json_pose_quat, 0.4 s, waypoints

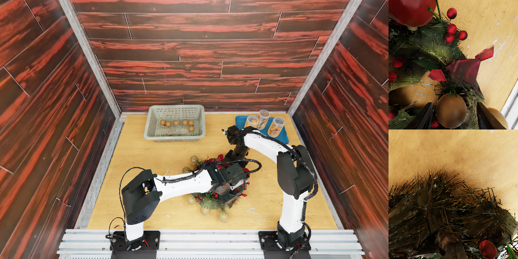R 296 -124 67, -18 16 -97, -61 -79 -2, 0. L 171 -84 97, 15 -33 -93, -90 -43 0, 56. Camera -126 55 892, 64 1 -77, 0 -100 -1
{"right": {"position": [0.296, -0.124, 0.067], "rotation": [0.048, -0.940, 0.320, 0.110], "gripper": 0.000}, "left": {"position": [0.171, -0.084, 0.097], "rotation": [0.099, 0.832, -0.525, 0.153], "gripper": 0.056}}

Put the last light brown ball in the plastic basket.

{"right": {"position": [0.297, -0.129, 0.037], "rotation": [0.030, -0.941, 0.318, 0.108], "gripper": 0.001}, "left": {"position": [0.171, -0.080, 0.084], "rotation": [0.087, 0.834, -0.526, 0.140]}}
